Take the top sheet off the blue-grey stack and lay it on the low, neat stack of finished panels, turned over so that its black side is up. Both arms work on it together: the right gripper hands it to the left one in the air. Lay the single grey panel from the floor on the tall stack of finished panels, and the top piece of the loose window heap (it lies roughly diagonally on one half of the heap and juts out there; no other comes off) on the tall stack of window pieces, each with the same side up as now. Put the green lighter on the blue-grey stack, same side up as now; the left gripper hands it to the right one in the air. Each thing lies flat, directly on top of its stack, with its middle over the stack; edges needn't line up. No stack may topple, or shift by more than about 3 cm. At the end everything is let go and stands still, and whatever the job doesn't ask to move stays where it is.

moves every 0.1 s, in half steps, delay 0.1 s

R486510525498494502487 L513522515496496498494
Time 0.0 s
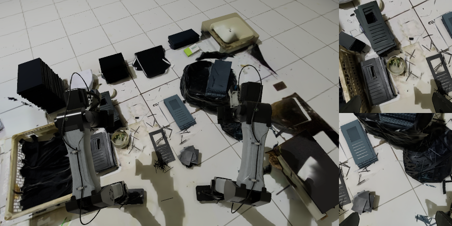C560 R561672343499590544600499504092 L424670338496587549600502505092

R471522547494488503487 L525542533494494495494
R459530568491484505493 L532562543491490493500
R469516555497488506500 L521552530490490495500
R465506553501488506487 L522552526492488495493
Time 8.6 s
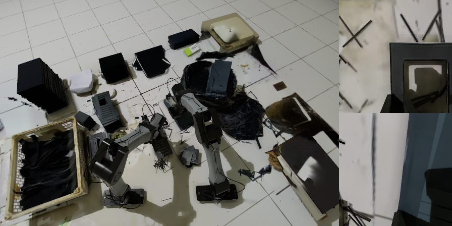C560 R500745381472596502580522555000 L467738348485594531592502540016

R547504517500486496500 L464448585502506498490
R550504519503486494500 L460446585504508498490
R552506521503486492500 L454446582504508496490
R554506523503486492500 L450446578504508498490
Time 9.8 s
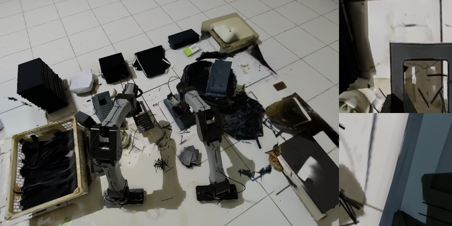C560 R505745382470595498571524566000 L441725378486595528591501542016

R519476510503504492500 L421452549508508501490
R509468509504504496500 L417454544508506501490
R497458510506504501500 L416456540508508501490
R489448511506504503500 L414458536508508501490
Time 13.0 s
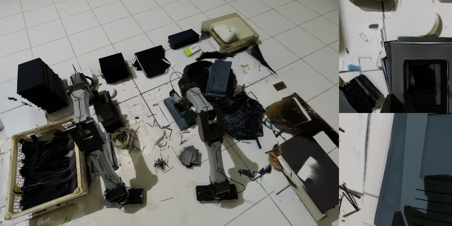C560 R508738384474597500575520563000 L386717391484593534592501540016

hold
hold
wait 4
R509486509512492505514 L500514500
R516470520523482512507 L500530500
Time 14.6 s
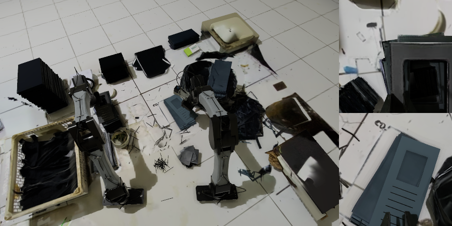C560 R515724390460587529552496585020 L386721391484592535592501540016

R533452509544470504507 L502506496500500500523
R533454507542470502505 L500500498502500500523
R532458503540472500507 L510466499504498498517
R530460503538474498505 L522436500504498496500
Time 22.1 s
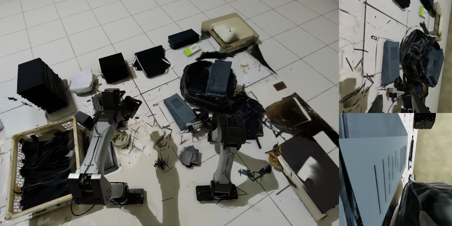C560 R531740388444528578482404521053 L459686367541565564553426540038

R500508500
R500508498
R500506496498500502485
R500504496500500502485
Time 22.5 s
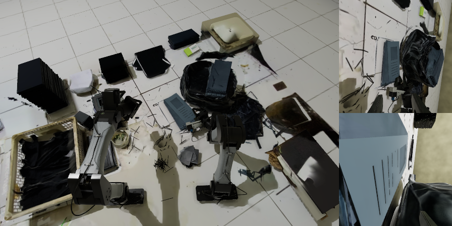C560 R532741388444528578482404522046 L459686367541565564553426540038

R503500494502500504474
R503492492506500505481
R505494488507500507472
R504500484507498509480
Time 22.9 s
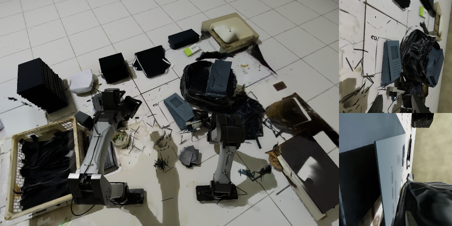C560 R532739389444524579484403518012 L459686367541565564553426540038

R500502480505498511500
R502502476501498512500
R502496478501498510500
R504494482501498510500
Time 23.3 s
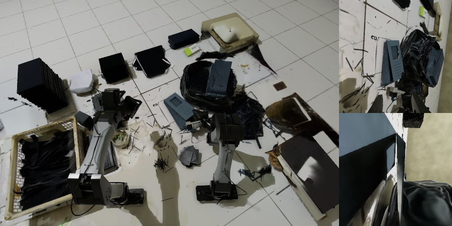C560 R531736389443516581488401511002 L459686367541565564553426540038

R488468483495498512499
R470444481489500515499
R446428481488502523499
R427416485495504528499
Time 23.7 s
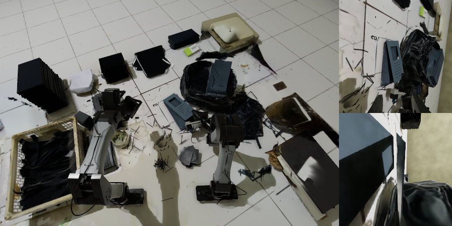C560 R528734387442516580494401515002 L459686367541565564553426540038

R426440481487506531499
R457468484488508523499
R462460482488510523499
R456456480487510527499
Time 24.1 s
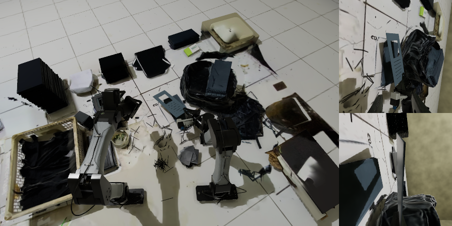C560 R516726386439512579506402520002 L459686367541565564553426540038

R440448474487508531499
R439446468487508535499
R443448464484510537499
R453450467485510535499
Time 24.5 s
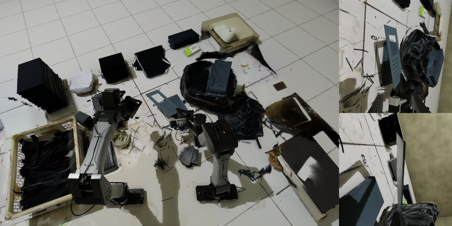C560 R504721382439510578520406527002 L459686367541565564553426540038

R455448466487510535499
R461450464487508535499
R465454463487508533499
R483462472490508525499
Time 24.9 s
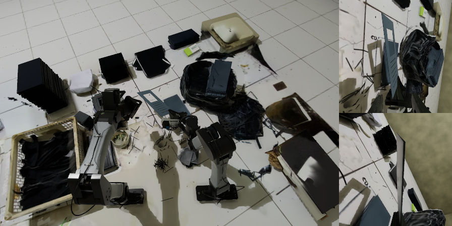C560 R493716376438506578534413534002 L459686367541565564553426540038

R490464477492508521499
R494468477492506519499
R490472475494504518499
R492472475494504516499
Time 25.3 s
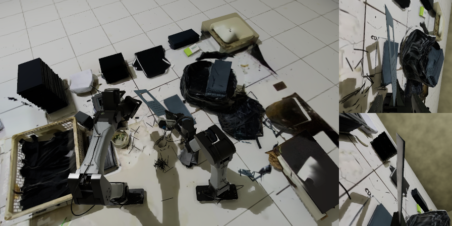C560 R489712373439504579544418538002 L459686367541565564553426540038

R496476478497504514499
R498474480497504512499
R500476480497504512499
R498472480499504512499
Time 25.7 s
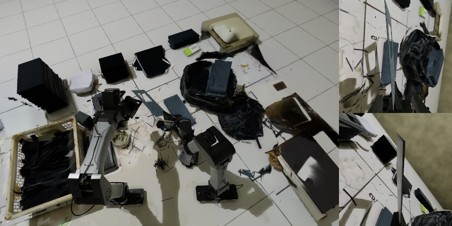C560 R486711371439503579548422540002 L459686367541565564553426540038

R500474480499502510499
R504478484499502508499
R507480487501502506499
R509482489
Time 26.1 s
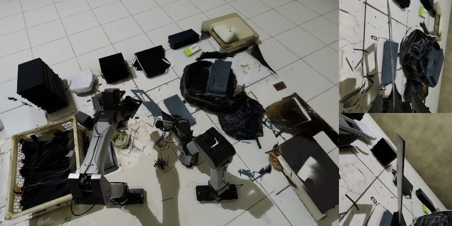C560 R485710370439502580552425542002 L459686367541565564553426540038

R509484489
R509484489
R509484489
R507484491
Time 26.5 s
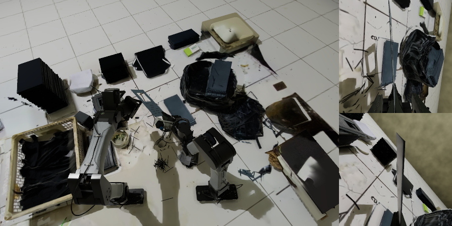C560 R485709369440502580552426542002 L459686367541565564553426540038

R503488494
R500494496
hold
hold
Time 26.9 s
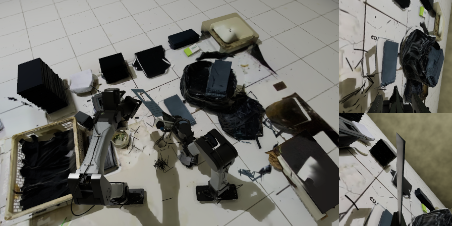C560 R486708368440501580553426541002 L459686367541565564553426540038

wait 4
L511516515502496502500
L519530528504494502500
L520544526498492502500
L510552521492490501500
L506540519492490499500
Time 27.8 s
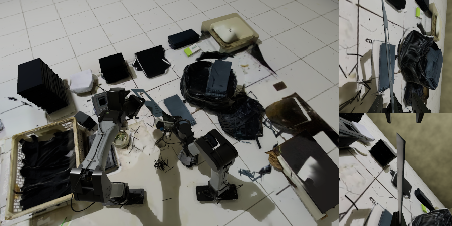C560 R486708368440501580553426541002 L463688371541562567555425537038

L506532517494492499500
L503526510494494499500
L503524508494494499500
L503522508496494498500
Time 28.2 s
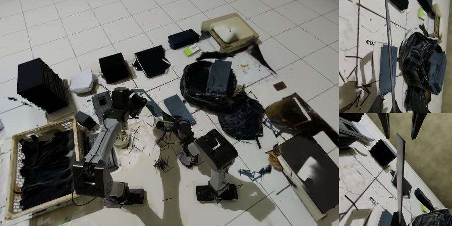C560 R486708368440501580553426541002 L464692374539563567555426538038

L505522509496496498500
L503526508494496497500
L503526508494496497500
L502522504494496497500
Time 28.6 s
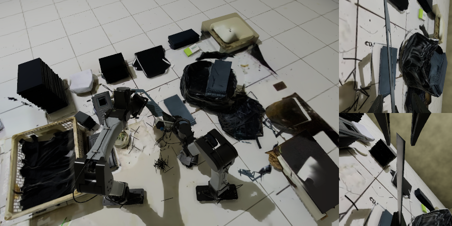C560 R486708368440501580553426541002 L465694376539563568555425538038

L500518500494496499500
L500514498494496499500
L498512498496496498500
L498510498496496498500
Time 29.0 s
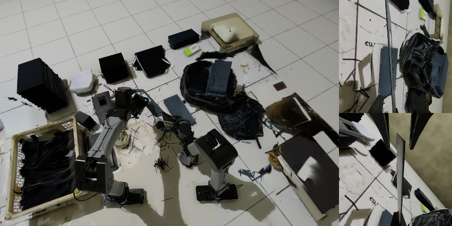C560 R486708368440501580553426541002 L466695377539563567555426538038

L498510498496496498500
L498510498
L498508498496498500462
L498504498498498500462
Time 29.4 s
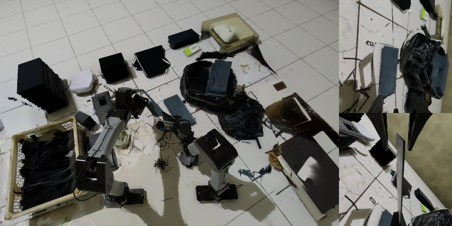C560 R486708368440501580553426541002 L465696377538564567553426540014

L500502500500500500487
hold
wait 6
R500500502500500500535
R500500502500500500535
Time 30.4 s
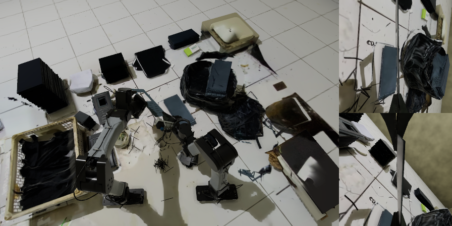C560 R486708368440501580553426540016 L465696376538564567553426540002

R500500500500500500520
hold
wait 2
R518500478
R537500453
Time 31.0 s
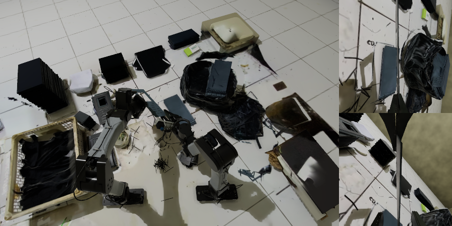C560 R486708368440501580553426540035 L465697376538564567553426540002

R536500455
R534482461
R534468461
R530452481496502500500 L473502493496496516499
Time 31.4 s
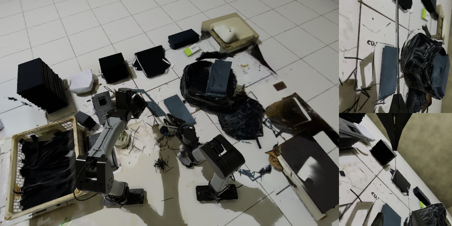C560 R491706360440501580553426540035 L465697376538564567553426540002

R521444508492504499500 L443506484493492531499
R526458543482512500500 L422502478492490543499
R533452570480518504500 L407484481499490550499
R546456581475522508500 L402472478499492552499
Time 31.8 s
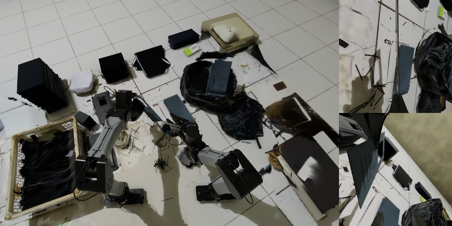C560 R496700362444513582552428547035 L458703371525577559563441550002

R556464582471526509500 L400466472499494554499
R541468558481518510500 L427458485506496541499
R543464552483520512505 L426456479504498541499
R553468553475522510505 L421460466496498544499
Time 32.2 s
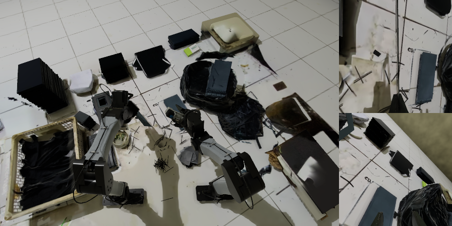C560 R502699370452525584557436551037 L448703367508583555573457554002

R546466547483518508500 L432460475499498534499
R552454543487520513500 L430456475499500536499
R561460538479524512500 L425456463494500542499
R551464533483520510500 L439458470497500534499
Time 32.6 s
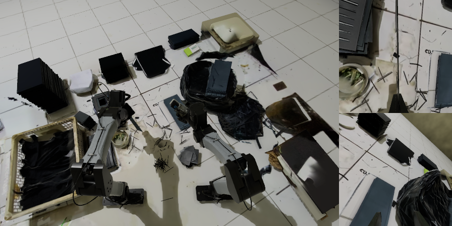C560 R510698376461537584563445554040 L439703361494588548579475556002

R555452529487522513500 L435452466497502536499
R566456522481524510500 L428452455490502539499
R556460522485520511500 L439456464493500533499
R557450518487522513505 L437452464493502535499
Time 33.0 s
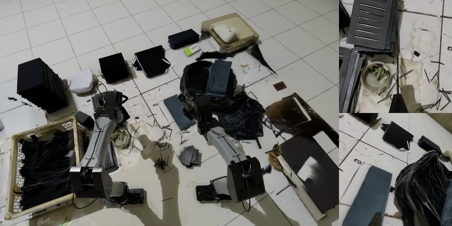C560 R519696378470549582571454554040 L431701354480590540582493556002

R566454508481526512505 L432450451488504537499
R556456507487522511500 L442454458491502531499
R560446504489524511500 L440448456491504533499
R567450492481526512500 L437448448484504537499
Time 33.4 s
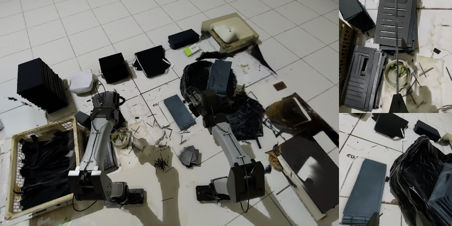C560 R528693378477558578578463550045 L424698347468589531584511554002

R556456499489522511500 L444454456489504531499
R557448493491524511500 L444458458489504533499
R562454478483526512500 L441466448483506534499
R554456485487524511500 L450472455485504529499
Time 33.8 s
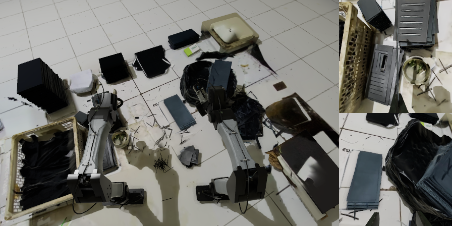C560 R538689373485570570586474544045 L416695340455587522582530548002

R552448483491524511500 L448496453481504530499
R555454467485526513500 L447524445473506532499
R551458473489524511500 L453526449475504528499
R543454476493524511505 L458534458480504524499
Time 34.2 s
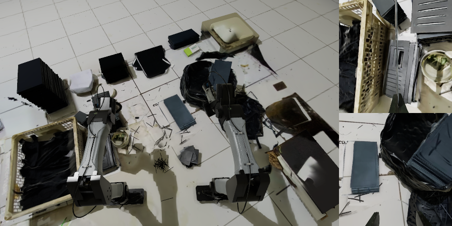C560 R546685368490576565591481536045 L411698334447583514580544542002

R539458470491522511505 L461542462484504523499
R544460462487524511500 L462556454480504522499
R534464477495520508500 L469538463484502519499
R531462475495520508500 L474536461486502517499
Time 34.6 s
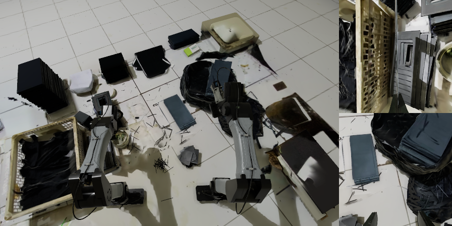C560 R551681361494581558595487527049 L407708329440580508577555534002

R532468463491520509500 L474540459490502517499
R536466459489522509500 L475550451486502517499
R531466469493520507500 L476538457489500515499
R525468472495518508500 L481514472493500511499
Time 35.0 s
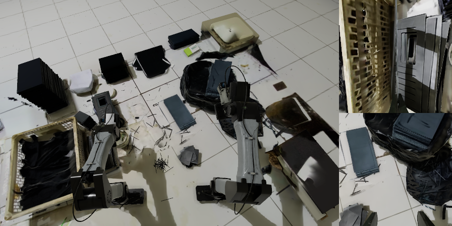C560 R556677353497586552598493518049 L405719323435576503574562528002

R521474472495516508500 L483496484497498508499
R519476474495514508500 L487488491501498508499
R516476479497512506500 L487488493501498506499
R513478485500512504500 L489488493501498506499
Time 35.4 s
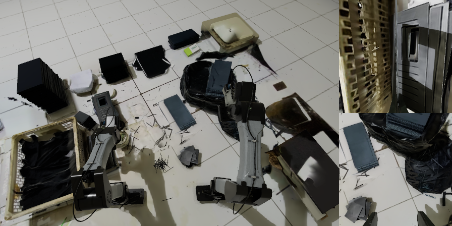C560 R558675348498588548599496512049 L404720322434575502573563526002

R511482487500510504500 L489488491501498506499
R513482487498510504500 L491490493
R515482485498510504500 L494494495
R515484487500510504500 L496498498
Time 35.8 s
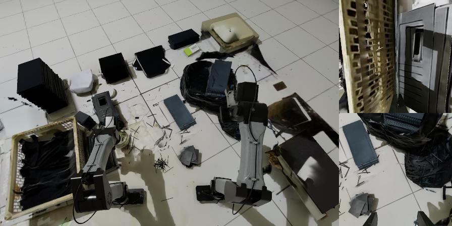C560 R559673345499589546600497508049 L403719322432574502571565527002

R511488493500508504500
R508488497500506502500
R506488501
R506490503
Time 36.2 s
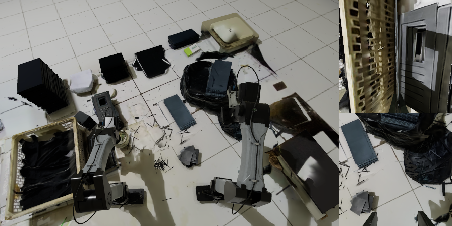C560 R560673344499589545600498506049 L403719321432573502571565527002

R506492503
R506492503
R506496503
R506500503
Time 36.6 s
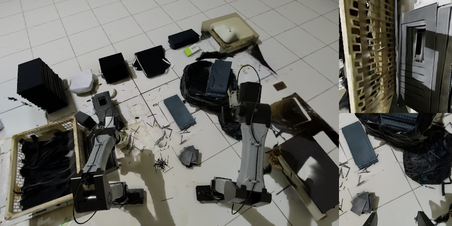C560 R560672344499589546600498505049 L403719321432573502571565527002

R504504502
R502504504
R500504504
R500504502
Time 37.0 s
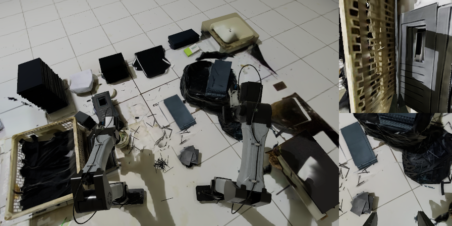C560 R561672344500589546600498504049 L403719321432573502571565527002

hold
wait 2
L500518498
L500536496
L501538494
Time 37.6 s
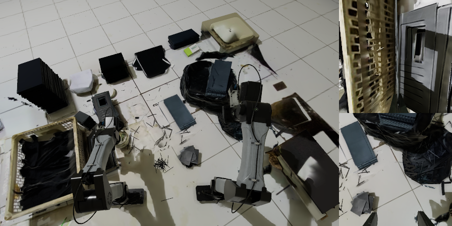C560 R561672344499589545600498505049 L403720321432573503571565528002

L503532494
L502520498
L502514500
L502510502
